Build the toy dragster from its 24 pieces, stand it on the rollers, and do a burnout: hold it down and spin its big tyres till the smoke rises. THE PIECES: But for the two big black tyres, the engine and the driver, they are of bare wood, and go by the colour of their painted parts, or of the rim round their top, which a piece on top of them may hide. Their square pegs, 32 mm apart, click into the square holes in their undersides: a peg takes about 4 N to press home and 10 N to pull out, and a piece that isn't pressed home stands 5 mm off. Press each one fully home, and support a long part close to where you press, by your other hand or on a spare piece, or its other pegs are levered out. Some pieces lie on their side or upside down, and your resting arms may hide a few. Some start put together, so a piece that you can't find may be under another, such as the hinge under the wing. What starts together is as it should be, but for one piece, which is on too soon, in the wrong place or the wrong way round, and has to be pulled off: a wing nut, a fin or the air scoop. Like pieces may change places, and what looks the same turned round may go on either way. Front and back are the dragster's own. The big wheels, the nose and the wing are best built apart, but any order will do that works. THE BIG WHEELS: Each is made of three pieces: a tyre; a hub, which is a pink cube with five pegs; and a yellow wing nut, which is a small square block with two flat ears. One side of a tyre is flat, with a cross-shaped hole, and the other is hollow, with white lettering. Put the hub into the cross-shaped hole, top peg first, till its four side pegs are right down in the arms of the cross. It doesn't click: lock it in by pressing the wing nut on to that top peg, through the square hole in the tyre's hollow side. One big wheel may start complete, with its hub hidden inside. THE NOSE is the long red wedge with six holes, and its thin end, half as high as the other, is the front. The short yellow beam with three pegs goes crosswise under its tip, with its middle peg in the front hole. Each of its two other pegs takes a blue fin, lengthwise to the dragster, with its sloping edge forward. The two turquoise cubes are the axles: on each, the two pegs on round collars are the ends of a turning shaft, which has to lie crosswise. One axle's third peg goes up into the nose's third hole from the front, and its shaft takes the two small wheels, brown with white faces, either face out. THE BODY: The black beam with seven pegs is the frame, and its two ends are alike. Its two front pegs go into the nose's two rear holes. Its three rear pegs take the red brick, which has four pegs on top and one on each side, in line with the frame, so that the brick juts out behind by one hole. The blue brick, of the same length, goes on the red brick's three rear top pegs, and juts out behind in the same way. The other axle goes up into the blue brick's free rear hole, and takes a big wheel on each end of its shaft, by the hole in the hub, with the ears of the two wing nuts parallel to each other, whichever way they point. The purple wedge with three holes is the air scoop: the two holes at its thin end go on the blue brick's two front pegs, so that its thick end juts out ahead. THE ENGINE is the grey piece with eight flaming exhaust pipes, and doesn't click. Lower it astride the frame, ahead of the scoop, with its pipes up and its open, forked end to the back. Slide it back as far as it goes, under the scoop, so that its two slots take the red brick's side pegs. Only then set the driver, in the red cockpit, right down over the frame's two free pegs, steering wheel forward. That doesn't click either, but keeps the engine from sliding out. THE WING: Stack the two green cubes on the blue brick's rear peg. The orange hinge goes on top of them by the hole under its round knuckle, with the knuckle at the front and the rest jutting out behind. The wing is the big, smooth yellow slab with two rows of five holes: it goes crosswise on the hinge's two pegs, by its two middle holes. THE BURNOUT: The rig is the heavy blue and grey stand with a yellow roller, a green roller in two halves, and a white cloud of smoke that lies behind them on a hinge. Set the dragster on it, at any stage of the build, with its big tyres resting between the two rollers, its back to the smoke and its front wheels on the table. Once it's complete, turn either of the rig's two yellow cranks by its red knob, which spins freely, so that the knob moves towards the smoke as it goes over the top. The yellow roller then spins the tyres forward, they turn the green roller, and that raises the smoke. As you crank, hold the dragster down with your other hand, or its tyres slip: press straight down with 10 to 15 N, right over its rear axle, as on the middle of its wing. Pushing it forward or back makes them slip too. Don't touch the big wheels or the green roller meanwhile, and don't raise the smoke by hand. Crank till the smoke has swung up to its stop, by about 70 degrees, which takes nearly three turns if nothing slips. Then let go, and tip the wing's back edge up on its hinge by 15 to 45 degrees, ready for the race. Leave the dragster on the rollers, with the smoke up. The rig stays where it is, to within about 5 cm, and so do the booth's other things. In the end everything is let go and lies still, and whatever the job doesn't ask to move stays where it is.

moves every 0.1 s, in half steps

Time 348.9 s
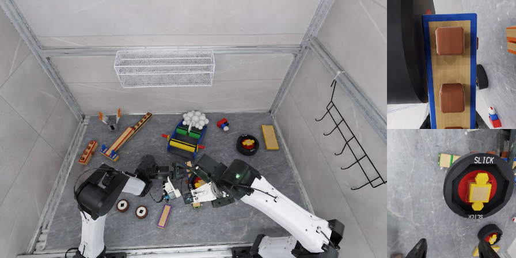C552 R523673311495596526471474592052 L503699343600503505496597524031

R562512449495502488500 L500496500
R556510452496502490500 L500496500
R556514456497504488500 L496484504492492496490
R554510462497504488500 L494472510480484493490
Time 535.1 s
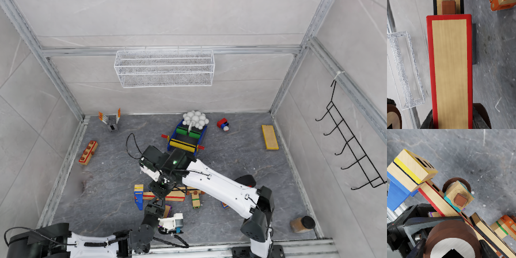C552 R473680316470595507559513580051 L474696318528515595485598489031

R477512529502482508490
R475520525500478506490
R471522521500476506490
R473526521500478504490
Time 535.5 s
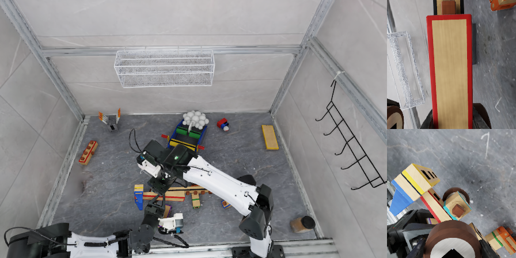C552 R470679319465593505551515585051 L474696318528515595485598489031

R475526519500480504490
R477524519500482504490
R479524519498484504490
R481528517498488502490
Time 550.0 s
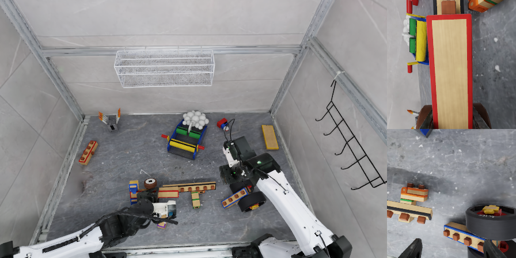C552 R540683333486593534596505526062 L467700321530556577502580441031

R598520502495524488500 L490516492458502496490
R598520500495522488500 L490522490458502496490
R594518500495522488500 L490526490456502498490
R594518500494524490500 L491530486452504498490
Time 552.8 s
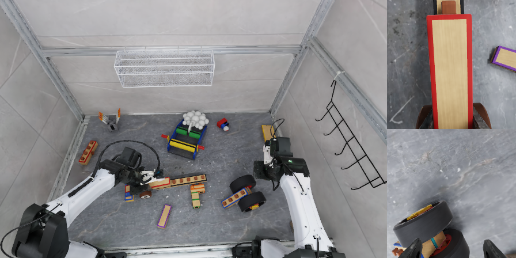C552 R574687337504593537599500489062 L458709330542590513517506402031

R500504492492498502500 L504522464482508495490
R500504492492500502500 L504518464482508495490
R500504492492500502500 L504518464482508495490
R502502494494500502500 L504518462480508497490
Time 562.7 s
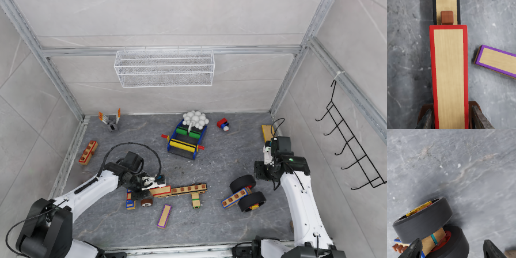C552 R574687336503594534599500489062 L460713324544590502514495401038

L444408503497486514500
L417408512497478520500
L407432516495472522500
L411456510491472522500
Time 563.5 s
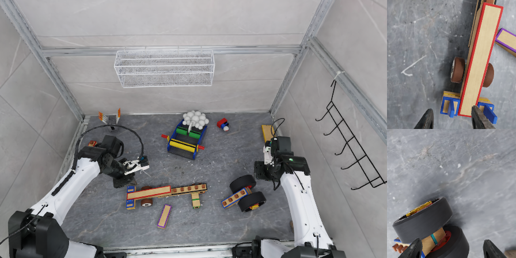C552 R574687336503594534599500489062 L441697333535593510538495408041

L411500520489466518500
L411502522489464518500
L409500524491464518500
L415498524493466516500
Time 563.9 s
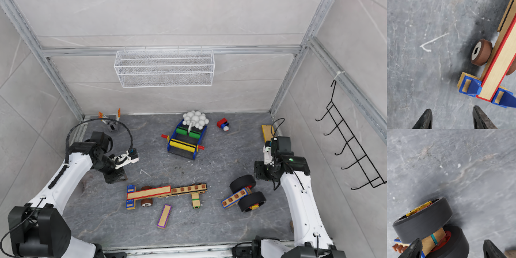C552 R574687336503594534599500489062 L429698338528595512554495416042

L413500526493466516506
L411500528493464516506
L415498526493466516500
L411498528493464518500
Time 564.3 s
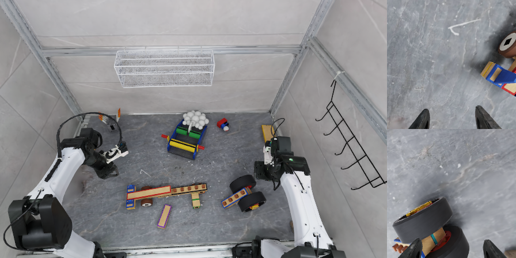C552 R574687336503594534599500489062 L418699343522596515567496426047

L409498528493464518500
L413498526493464518500
L409500526491462518500
L407500526491460518500
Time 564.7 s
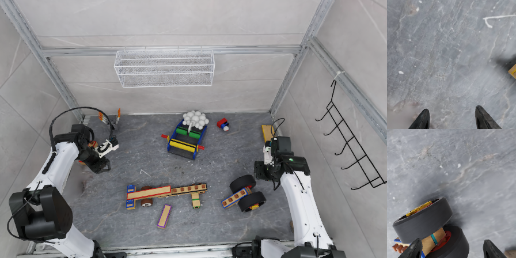C552 R574687336503594534599500489062 L406700350515598516578498438047

L413498522491464516500
L409500518489462516500
L409500518489462518500
L413498518489464516500
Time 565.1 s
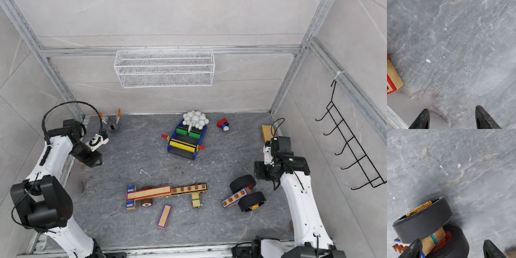C552 R574687336503594534599500489062 L394701356508598517588501452047

L411502516489462518500
L407504516489460518500
L411504514489462516500
L415512520493464516500
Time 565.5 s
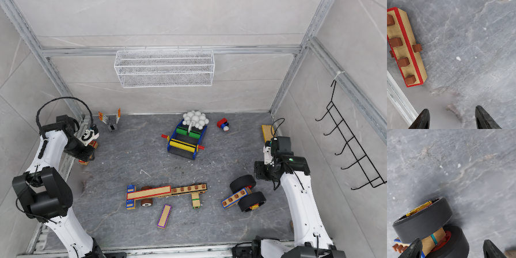C552 R574687336503594534599500489062 L383703362501599516594505467047

L417518526497466516500
L421522530501468516500
L435512525503476516500
L447514528503480512500
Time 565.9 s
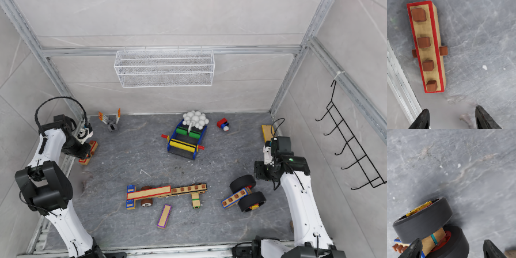C552 R574687336503594534599500489062 L375708367496599516597508478047

L457512528504482508500
L461510526504484508500
L463516516502486506500
L467514513502488506500
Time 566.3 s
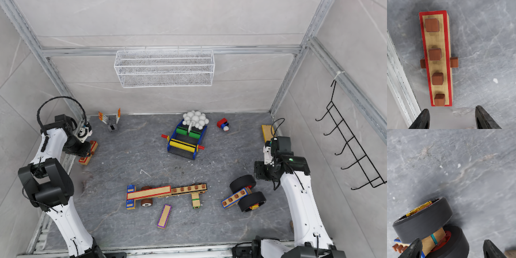C552 R574687336503594534599500489062 L372712371495598517598508483047

L469510513502488506500
L472508509502490506500
L474508507502492506500
L476508503500492506500
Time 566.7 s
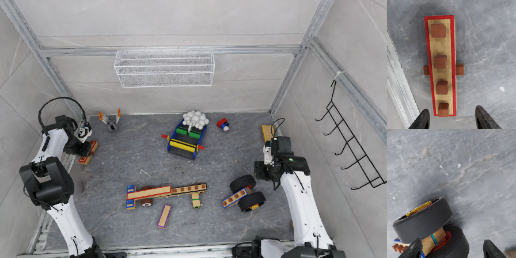C552 R574687336503594534599500489062 L371714373494598519598509485047

L478508499500492506500
L478512497498492506500
L480516495496494506500
L480514493496494504500
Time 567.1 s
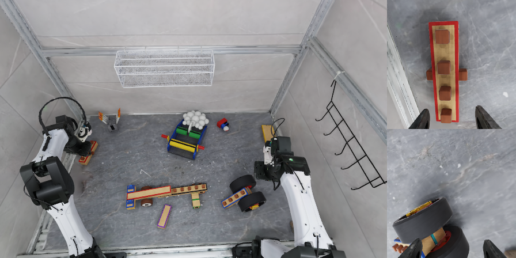C552 R574687336503594534599500489062 L371715374493598520598510485047

L482514489494494504500
L483508487494494504500
L483506487496494504500
L483506487496494504500
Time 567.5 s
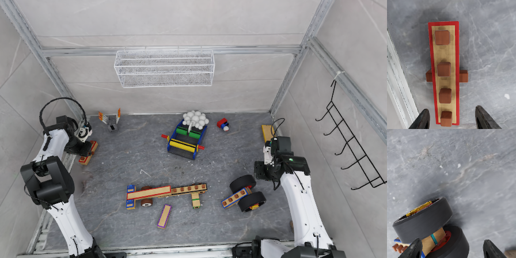C552 R574687336503594534599500489062 L371716374494598520598510485047

L483506487496494504500
L482502489496494504500
L482502489496494504500
L482502489496494504500
L482502489496494504500
L484500489496494504500
L484502489496494504500
L484502489496494504500
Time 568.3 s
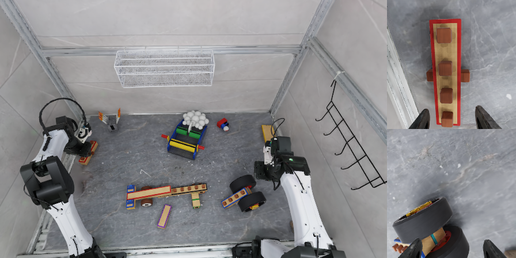C552 R574687336503594534599500489062 L370717374493598520599509486047

L486502489496496504500
L486502491496496504500
L486502491496496504500
L488500491496496504500
L488502491496496504500
L488502491496496504500
L488502491496496506500
L488500491496496504500
L488502491496496504500
L488500491496496504500
L492512496496498506500
L496524502496498506500
L496536504496498506500
L492540504494498506500
L490530500494498506500
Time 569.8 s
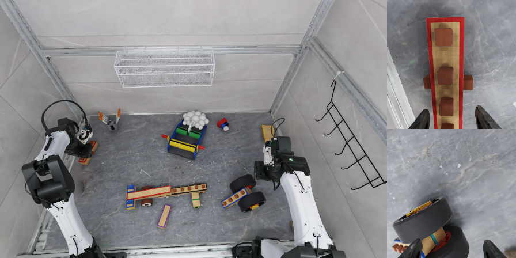C552 R574687336503594534599500489062 L370721374494598519599509486047

L490522502496498506500
L490516502498498506500
L490516502498498506500
L490520500496498506500
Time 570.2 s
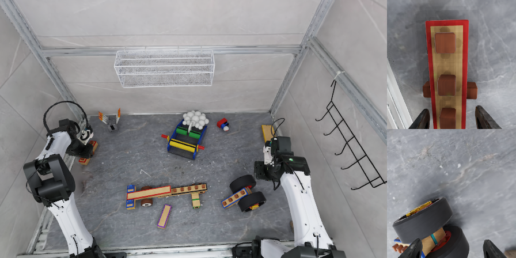C552 R574687336503594534599500489062 L369723375493598520599509486047

L490524498496498506500
L492522496496498506500
L492518496496498506500
L492512498496498506500
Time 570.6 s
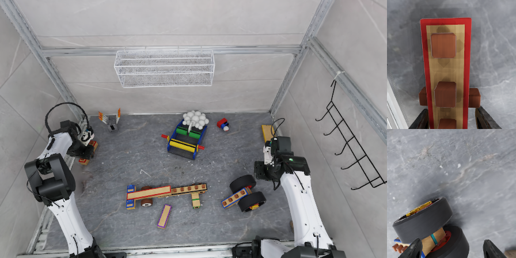C552 R574687336503594534599500489062 L369726376494598519599509486047

L490508496496498506500
L492506496496498506500
L492504496496498506500
L492504496496498506500
L492504494496498506500
L492504494496498506500
L492502494496498506500
L492504494496498506500
L492504494496498506500
L492504494496498506500
L492504494496498506500
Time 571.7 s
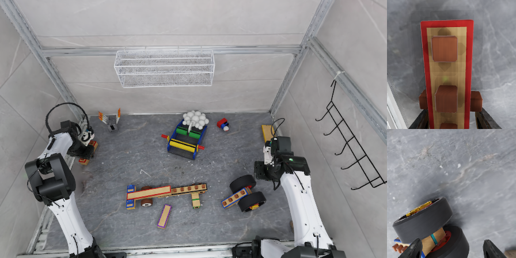C552 R574687336503594534599500489062 L369726376493598520599510486047

L492504494496498506500
L494504494496498506500
L494504494496498504460
L496504494496498504460
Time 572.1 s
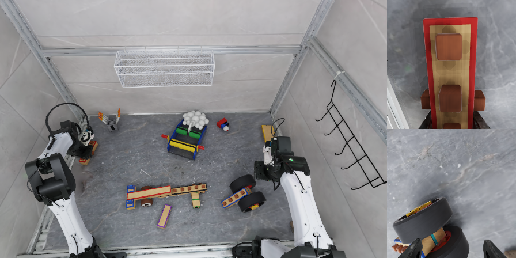C552 R574687336503594534599500489062 L368726376492598519599511486032

L496504494496498504468
L496504494496498504468
L496504494496498504468
L496504494
L498504494
L498504494
L498504494
L498504494
L498504494
L498504494
L498504494
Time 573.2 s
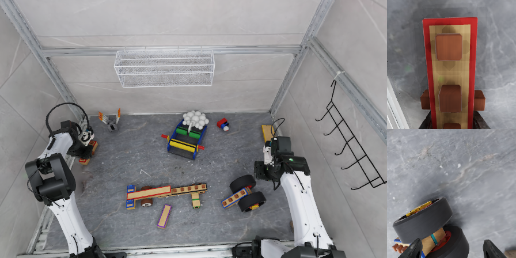C552 R574687336503594534599500489062 L368726376492598519598511487032

L498504494
L498504494
L498504494
L498502494
L498504494
R490498498502494502500 L504474492
R480496495504488504500 L511444488
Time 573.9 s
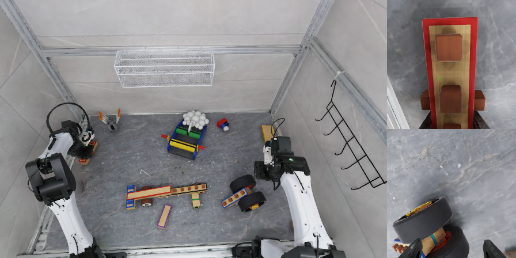C552 R574687336503594534599501490062 L369726376491598518598512487032

R472496493506484506500 L517420485
R464492488510478508500 L527398485502502500490
R457492484512474509500 L535380490508504500490
R445500475514464509500 L550386490510512498490
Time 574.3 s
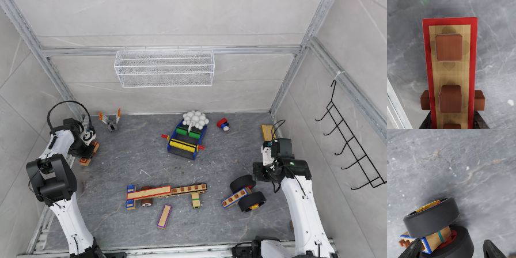C552 R570685335497592539600504497062 L373721372492599513598510485032

R439506469516456507500 L560402491512520497490
R438510465516450507500 L569424487510526494490
R437508467518446505500 L575446479506532492490
R443508473518450505495 L583452478504534490490
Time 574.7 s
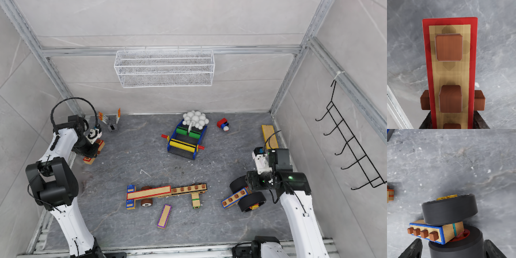C552 R562685330486589544598506519061 L383714370494599513596509475032

R449508478516456505495 L591448482509534488490
R453508482514460505500 L597440484511532488490
R463508486512468505500 L577440489513526489490
R461510484512468505500 L575440487512526491490
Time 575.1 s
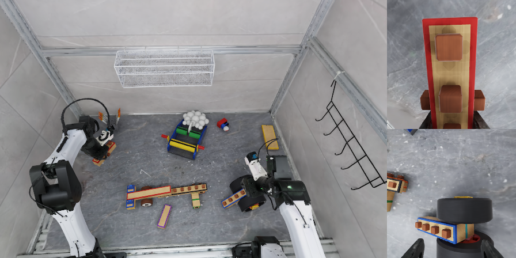C552 R557686327477586547593506535057 L396712367499599513592506462032

R459512482512466505500 L579444484510528490490
R455512478514462505500 L589446478508530490490
R453514478514462505500 L595444478508532490490
R453514476514460505500 L599444474508532490490
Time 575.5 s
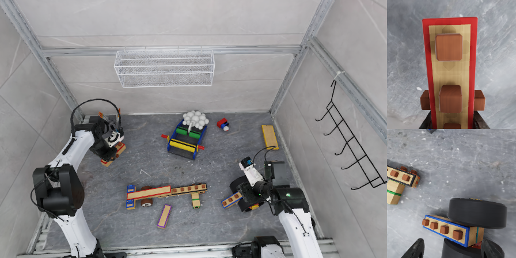C552 R552687323469583547587504549057 L409709364502599513586505450032

R453514478514460505500 L595446472509532488490
R453516478514460505500 L593448472507532488490
R451516476516460505500 L593450472507532488490
R451516476516460505500 L593454472507532488490
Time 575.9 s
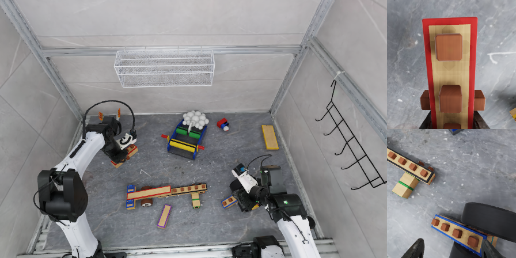C552 R546690320460579546577502564057 L423706361505599512578504438032

R453514476516462507500 L595452470507532488490
R455516478514462507500 L595450472507532488490
R455518478514462507500 L593448474509530488490
R453518476514460507500 L593452476507530488490
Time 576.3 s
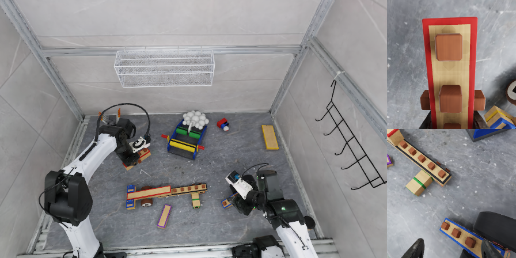C552 R541692316452576543566499575057 L437705357508599510568502426032

R451518474516460507500 L595454478507530486490
R453518474516460507500 L595454480505530486490
R453518474516462507500 L597454482505530486490
R455520476516462507500 L597460480505532486490
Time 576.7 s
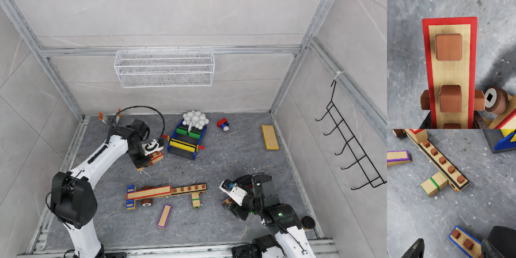C552 R535694313443572539552494585057 L452702354511599511556502418032

R455520476516462507500 L595470478501532488490
R457522476516464507500 L593480474499532488490
R457518476516464509500 L595480476497532488490
R459518476514464509500 L595478474499532488490
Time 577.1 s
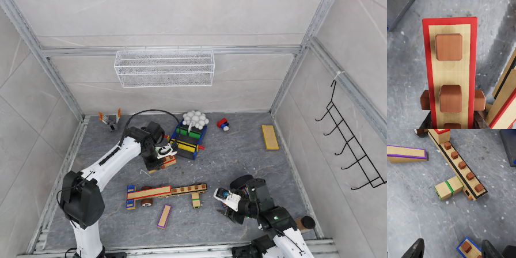C552 R529698309436569534538490592057 L466701350514599508543501410032

R463516480512468509500 L595476476499532488490
R467516480512472507500 L595478472499532488490
R469516481510474506500 L593480474497530488490
R471518483508476504500 L593482474497530488490
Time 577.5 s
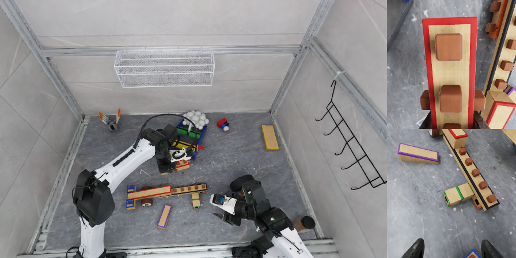C552 R526700307432567529527486595057 L480701347516599506530501405032

R473518483506478504500 L595484474497530488490
R479516485504482504500 L571482479496524490490
R483516485502484504500 L563486487500518492490
R483516485502484504500 L554490492502514494490
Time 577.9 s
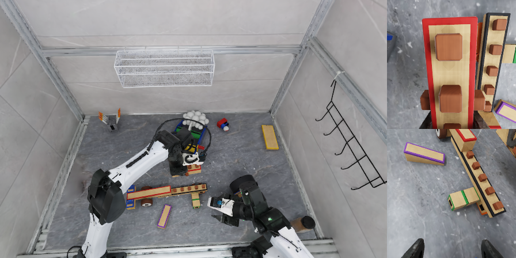C552 R523702306430566527521484596057 L492702344517598504519500402032

R485514485502486504500 L540486496502510492490
R485514485502486504500 L532494499502508494490
R487510487502486504500 L530498501502506494490
R489510487502488504500 L526494507504506494490
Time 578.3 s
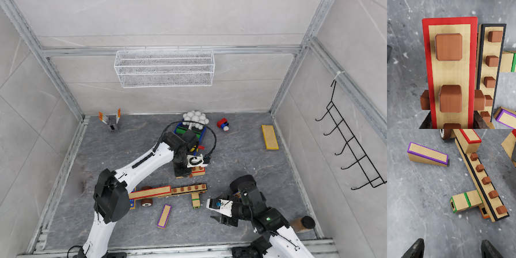C552 R522702306429566525518482597057 L496705343517599503516500401032

R489512485500488504500 L522498507504504492490
R489512483500488504500 L518498509504504492490
R489510485500488504500 L514494509504502490490
R494512492500494502500 L510496504502502492490
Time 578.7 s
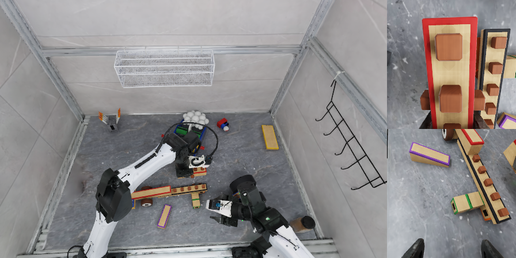C552 R522703306428565524516482597057 L497707344517598504516501401032

R498514496500498500500 L510496502502502494490
R504516500502500498500 L510492504502502492490
R508516504502502496500 L510492504502502492490
R506516504 L510492502502502492490
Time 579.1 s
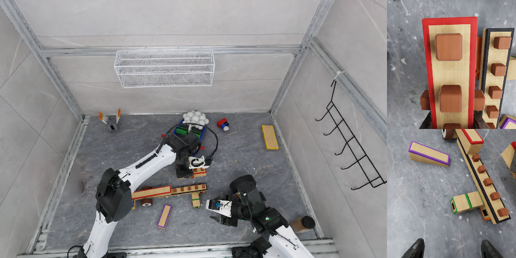C552 R522703306429566525516481597057 L497708344517599504516501401032

R504514502 L510492502502502492490
R502514500 L510494502502502492490
R502514498 L510490502502502492490
R502512498 L510486502502502492490
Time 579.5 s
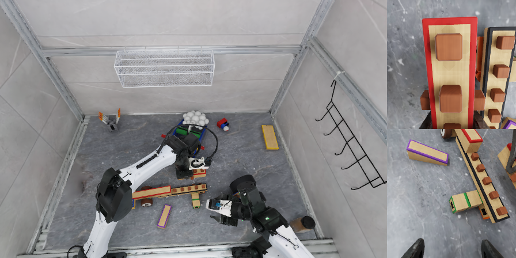C552 R522703306429566525517481597057 L497710344517599504516501401032

R502512498 L510482502502502492490
R502512498 L510482502502502492490
R502512498 L510482502502502492490
R502512498 L508482502502502492490
R502512498 L508482502502502492490
R502512498 L508482500500502494490
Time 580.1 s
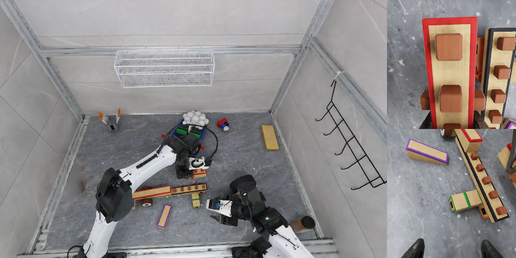C552 R522704306429566526517480597057 L497710344517598504516501401032

R500512496 L508480500500502492490
R500508498 L508480500502502492490
R498504498 L508480500502502492490
R498504498 L508480500502502492490
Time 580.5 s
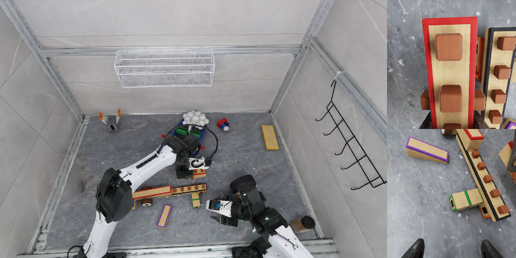C552 R523704306429566525516480597057 L497710344517599504516501401032

R498504498 L508480502502502492490
R500504498 L510478502502502492490
R500504498 L508478502502502492490
R498504498 L508478500502502494490
R498504498 L508478500502502494490
R500504498 L508478502502502494490
R500504498 L508478502502502492490
R500504498 L508478502502502492490
R498504496 L514474491504496494490
R498504496 L521470479508490496490
R500504496 L530472465508494496490
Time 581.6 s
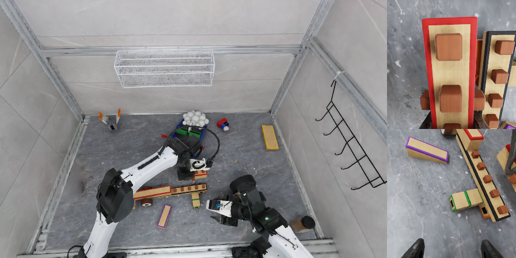C552 R523704306429566526516480597057 L499711342515599504517502402032

R500504498 L534470457508500494490
R500504498 L534462461508502490490
R498504498 L531458469509502486490
R498504498 L527456479509502486490
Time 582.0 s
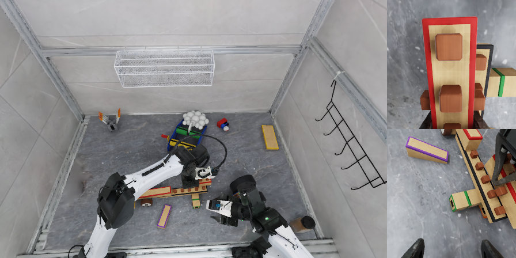C552 R523704306429566526516480597057 L503712335514599505515503401032

R498504498 L525460481507502488490
R498504498 L523464481505500488490
R500504496 L517466485504500490490
R500502498 L513470489504500490490
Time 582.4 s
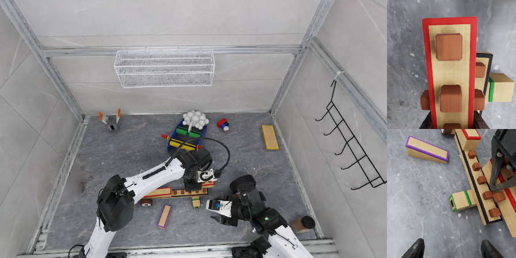C552 R523705306429566525516480597057 L506712332515599507515504401032

L510476492504500490490
L508480494502500490490
L508486494502502492490
L508488494500502492490
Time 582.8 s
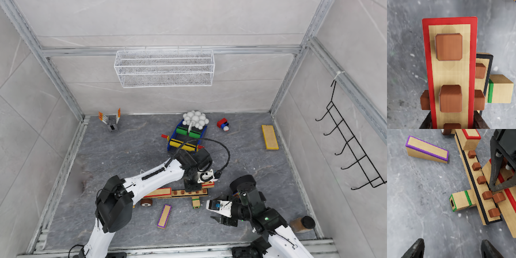C552 R523705306430566525516480597057 L506712332516598508516505401032

L508490494500502492490
L508490494500502494490
L508490494500502494490
L508490494500502494490
L508490494500502494490
L508490494500502494490
L508490496
